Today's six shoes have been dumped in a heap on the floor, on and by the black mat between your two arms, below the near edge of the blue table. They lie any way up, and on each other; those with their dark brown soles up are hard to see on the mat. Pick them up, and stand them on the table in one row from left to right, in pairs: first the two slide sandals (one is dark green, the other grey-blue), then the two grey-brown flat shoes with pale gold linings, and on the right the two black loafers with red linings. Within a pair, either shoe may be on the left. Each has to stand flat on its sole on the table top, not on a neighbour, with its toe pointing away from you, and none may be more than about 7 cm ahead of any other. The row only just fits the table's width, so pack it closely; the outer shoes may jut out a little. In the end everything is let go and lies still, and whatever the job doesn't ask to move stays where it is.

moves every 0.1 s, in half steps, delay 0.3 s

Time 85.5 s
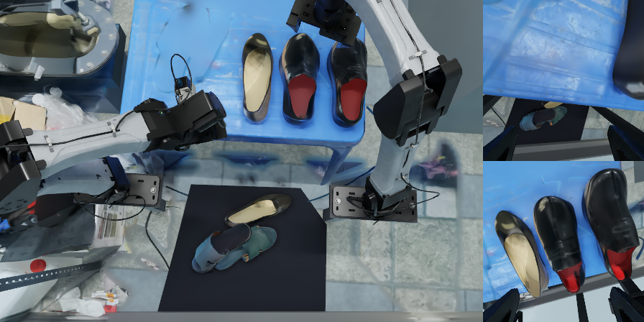C579 R541694357500600504592501461092 L480728311521594526596476511092

R506506493498500502500 L523544456504522511500
R505508495 L523546456503522513500
R505508495496500499500 L528546455504524511500
R507512495 L530546455504524509500
R507514497 L533546458504524509500
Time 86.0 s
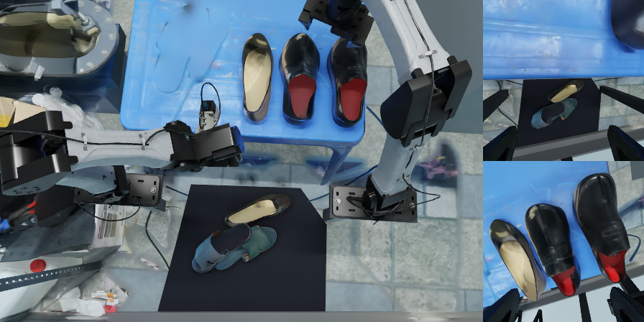C579 R544695358499600503591502458092 L487737300520595523598481492092

R507518497494502499500 L537548459504526509500
R507520497492502498500 L539544461504528509500
R507520497494502499500 L546544462503530505500
R507520497494502499500 L552548464503532505500
R507520497494502499500 L546554462502532509500
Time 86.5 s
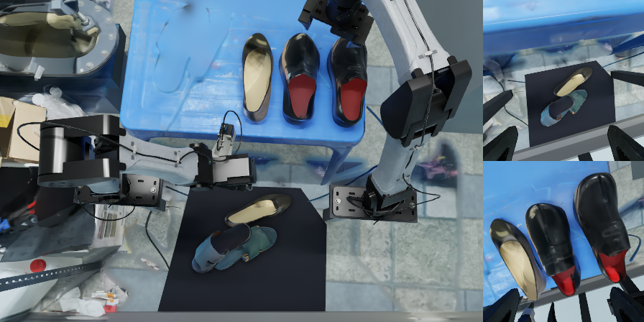C579 R544695358499600503591502458092 L492750289516597519596490473092

R507518497494502499500 L544560464500534510500
R507520497494502499500 L548562467498534508500
R506518499 L548566467496534509500
R504512499 L543570468494536509500
R502506500 L545572470494536509500
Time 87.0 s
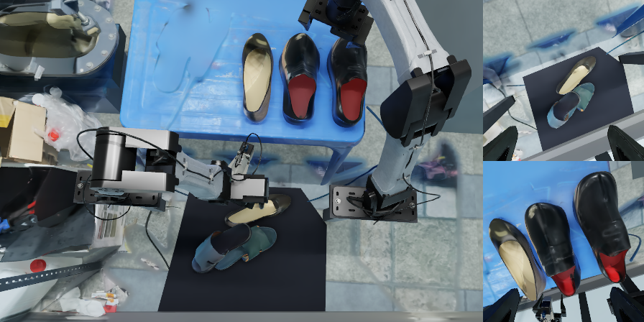C579 R545696357499600502591501458092 L498763283513598518590496457092

L542574472494538509500
L533548476495528505500
L531550480495528505500
L537558481493530505500
L541576480493534507500
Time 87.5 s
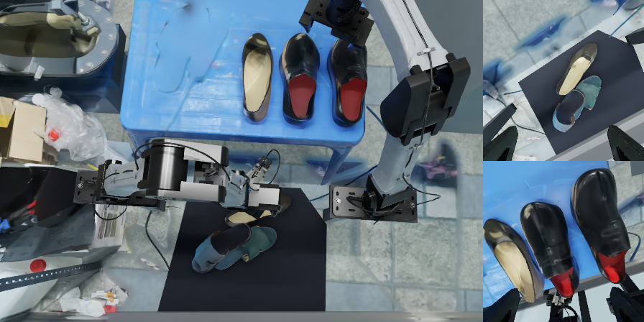C579 R545698357500600500590500457092 L504779279508599513580502440092

L526556483495528505500
L526556485493528505500
L531562486493530505500
L535578487493532507500
L523556488493526505500
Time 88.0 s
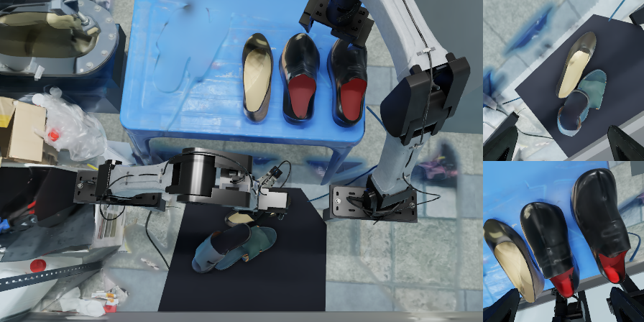C579 R545698357500600500590500457092 L507790277505599510570504429092

L523558488493526505500
L528566491493528503500
L528582491491532504500
L513560495493526505500
L513560497493526505500
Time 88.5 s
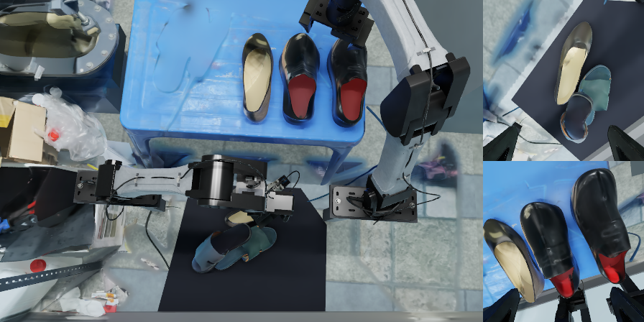C579 R545698357500600500590500457092 L512806274502600507556504417092

L521566498491528504500
L521578498491530506500
L506582499493524507500
L502574498493518505500
L502562498495514503500
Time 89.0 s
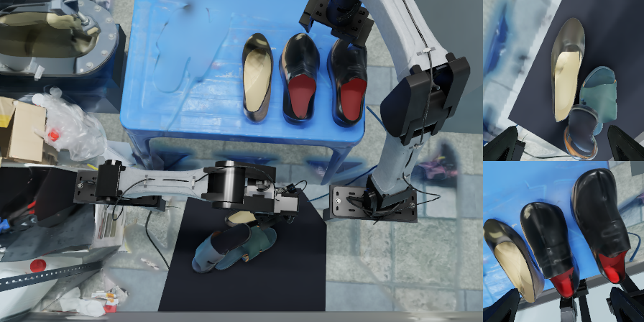C579 R545698357500600500590500457092 L515818274501600504544503410092

L504544499496510501500
L506536499496506501500
L504532499
L502532500
L498528502
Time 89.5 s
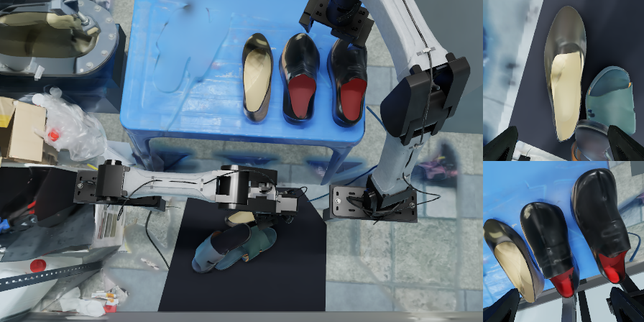C579 R545698357500600500590500457092 L515830274499600503536503407092

L500526502
L502524500
L502524500
L498524500
L498518500
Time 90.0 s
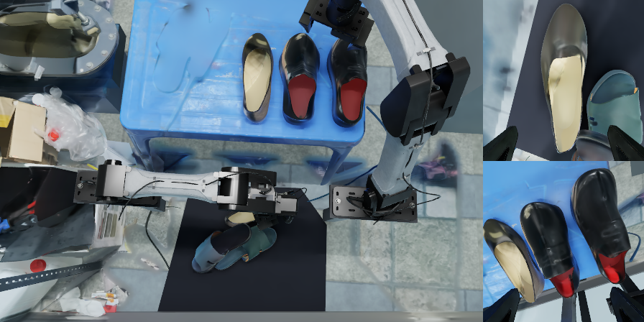C579 R545698357500600500590500457092 L515835274499600503536503407092

L498512500
L500506500
L502506500
L500506500
L500504500
